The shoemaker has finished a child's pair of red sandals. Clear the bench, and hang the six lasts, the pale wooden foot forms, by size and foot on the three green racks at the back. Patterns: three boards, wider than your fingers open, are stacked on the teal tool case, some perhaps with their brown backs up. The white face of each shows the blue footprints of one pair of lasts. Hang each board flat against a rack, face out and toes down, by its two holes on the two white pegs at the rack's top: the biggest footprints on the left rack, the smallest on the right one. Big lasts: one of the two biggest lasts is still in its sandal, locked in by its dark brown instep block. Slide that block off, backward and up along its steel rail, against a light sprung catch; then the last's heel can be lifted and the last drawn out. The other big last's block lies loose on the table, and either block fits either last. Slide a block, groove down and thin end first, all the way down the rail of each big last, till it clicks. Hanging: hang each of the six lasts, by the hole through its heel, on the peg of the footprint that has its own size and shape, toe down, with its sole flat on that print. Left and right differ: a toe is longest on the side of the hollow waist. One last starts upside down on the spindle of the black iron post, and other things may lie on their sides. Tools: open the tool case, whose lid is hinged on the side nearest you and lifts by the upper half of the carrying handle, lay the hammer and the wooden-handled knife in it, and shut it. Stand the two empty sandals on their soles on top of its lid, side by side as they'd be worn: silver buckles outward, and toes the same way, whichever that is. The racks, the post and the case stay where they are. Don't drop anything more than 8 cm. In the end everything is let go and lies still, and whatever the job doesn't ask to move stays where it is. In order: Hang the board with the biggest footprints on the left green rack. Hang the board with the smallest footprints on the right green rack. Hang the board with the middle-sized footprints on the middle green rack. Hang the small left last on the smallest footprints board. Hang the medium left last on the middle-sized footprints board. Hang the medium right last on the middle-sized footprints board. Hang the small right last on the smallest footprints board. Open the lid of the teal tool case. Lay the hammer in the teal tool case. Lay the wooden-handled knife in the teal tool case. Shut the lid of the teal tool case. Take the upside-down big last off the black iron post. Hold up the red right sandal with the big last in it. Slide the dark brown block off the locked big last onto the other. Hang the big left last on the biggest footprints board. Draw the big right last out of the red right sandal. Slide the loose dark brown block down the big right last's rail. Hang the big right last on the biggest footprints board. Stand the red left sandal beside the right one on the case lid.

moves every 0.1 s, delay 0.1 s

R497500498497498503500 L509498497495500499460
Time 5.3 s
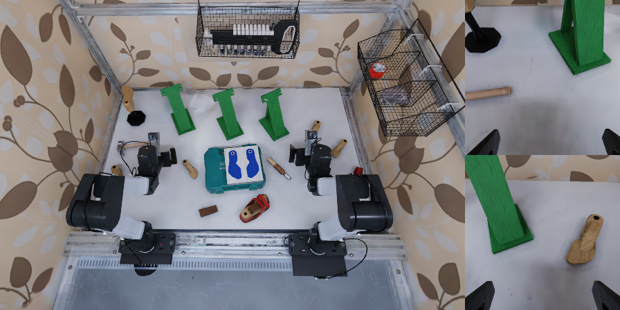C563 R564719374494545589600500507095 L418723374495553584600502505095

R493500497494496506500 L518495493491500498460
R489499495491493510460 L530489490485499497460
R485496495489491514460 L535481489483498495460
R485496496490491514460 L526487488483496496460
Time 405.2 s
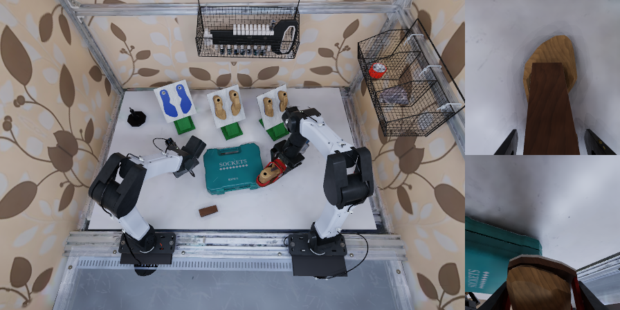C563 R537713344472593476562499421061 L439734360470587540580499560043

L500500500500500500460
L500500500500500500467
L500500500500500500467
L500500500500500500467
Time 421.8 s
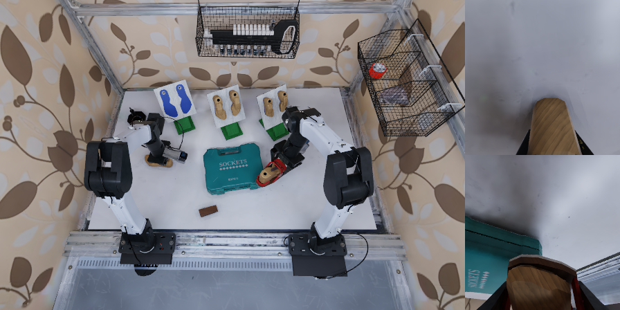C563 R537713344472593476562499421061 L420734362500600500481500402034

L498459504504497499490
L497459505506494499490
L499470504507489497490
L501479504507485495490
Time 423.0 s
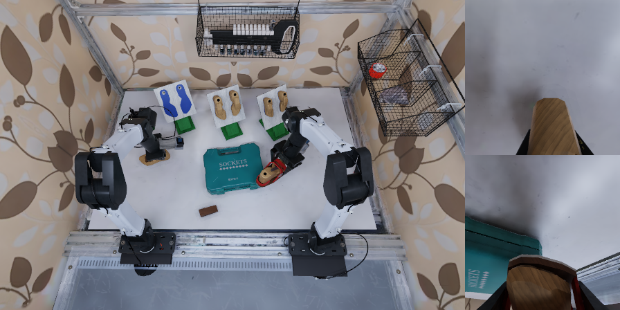C563 R537713344472593476562499421061 L420723365505599514527512404034

L511472521516472490490
L511471522516472490490
L511470523516472490490
L511469524517472490490
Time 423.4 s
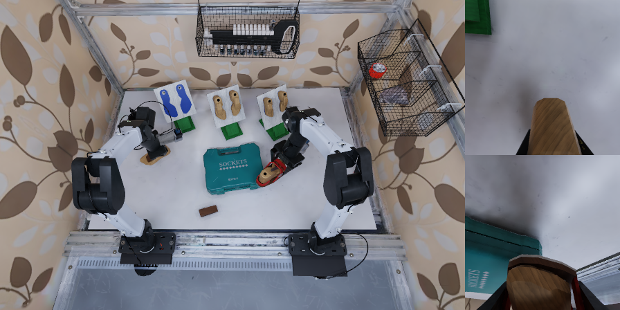C563 R537713344472593476562499421061 L421719369506597524551518416034

L510469525517472491490
L509468526517472491490
L509467527518472491490
L509465528519472491490
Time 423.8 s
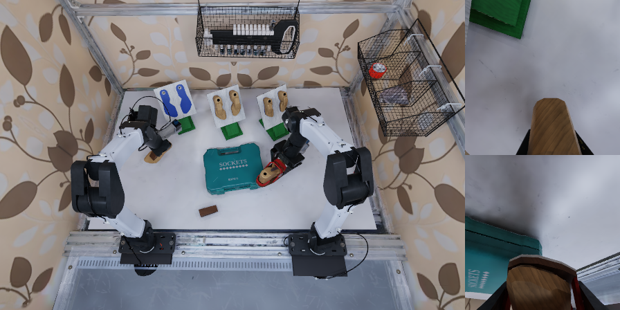C563 R537713344472593476562499421061 L423716373504594533571521433034

L509463530520471491490
L509462531520471491490
L509461533520471490490
L509458535521471490490
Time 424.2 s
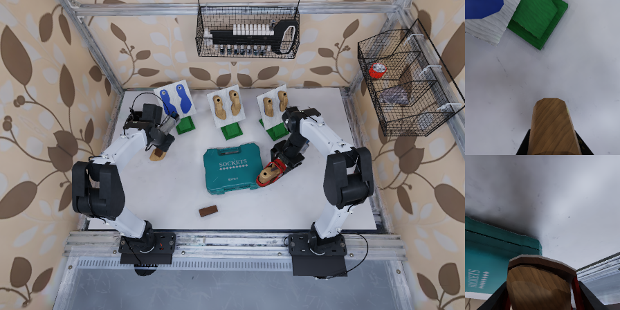C563 R537713344472593476562499421061 L426713377499591542586522454034

L511455539523471490490
L512454542524471490490
L513455544524471490490
L512458545523471490490
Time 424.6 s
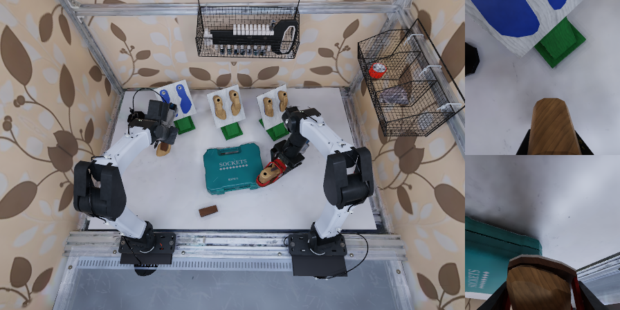C563 R537713344472593476562499421061 L429707384492585552595521479034

L513457546523472489490
L515456547524472489490
L517454549525472489490
L519453551525473489490
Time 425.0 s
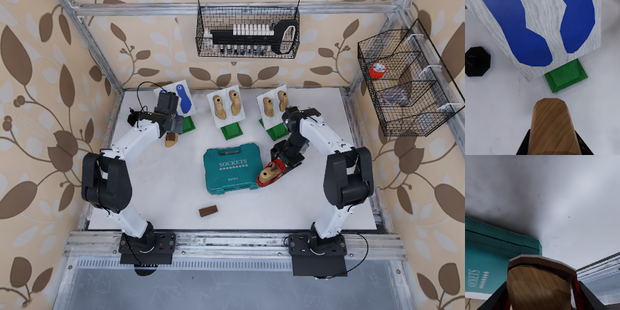C563 R537713344472593476562499421061 L433702395484579559598517504034

L514459540521479491490
L513460539521480492490
L514461538520481492490
L516461540520482493490
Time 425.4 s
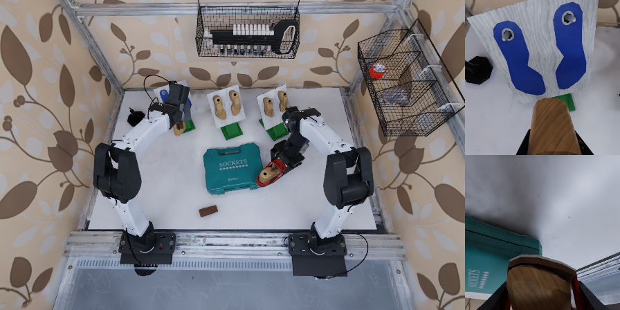C563 R537713344472593476562499421061 L438697406477572565597510523034

L516464536519483493490
L512468529517484493490
L508471524515485494490
L502476520513488495490
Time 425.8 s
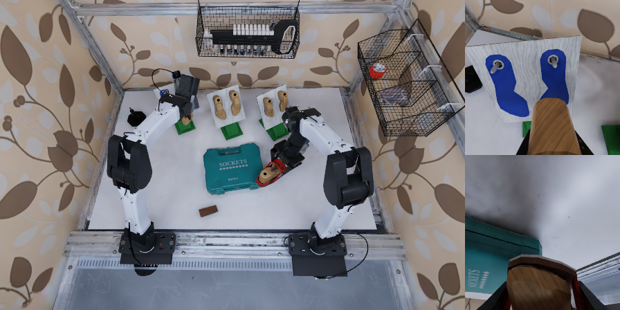C563 R537713344472593476562499421061 L443694415472566569594503535034

L499479517511490496490
L497481514510493497490
L498480515510494497490
L499480515510496497490
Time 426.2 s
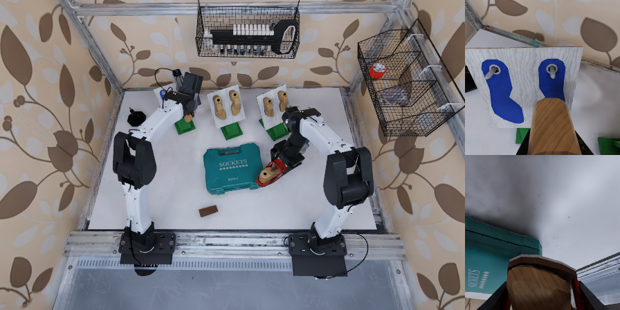C563 R537713344472593476562499421061 L443695417469566569592502539034

L497480517510496497490
L496480518511496497490
L497478518511496497490
L500475516511497497490
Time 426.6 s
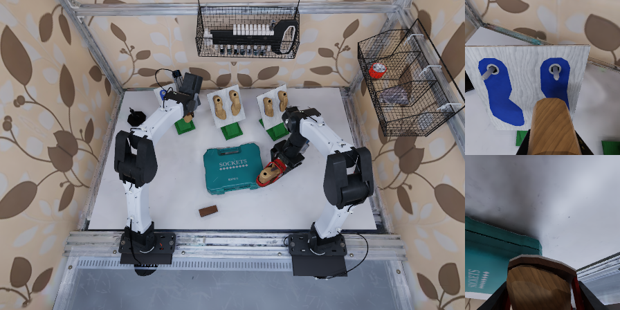C563 R537713344472593476562499421061 L441698418468566568591503541034

L502473514511497497490
L503472513511498497490
L503473513511498497490
L502473512511497497490
